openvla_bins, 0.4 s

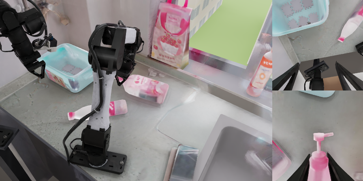R -68 -44 1104, -25 69 68, 35 -59 73, 40. L -385 -81 920, 10 66 75, 65 53 -55, 90. Camera 762, 0 -71 -70

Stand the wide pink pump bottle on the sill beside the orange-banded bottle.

152 85 109 153 116 181 0 128 128 128 128 128 128 253
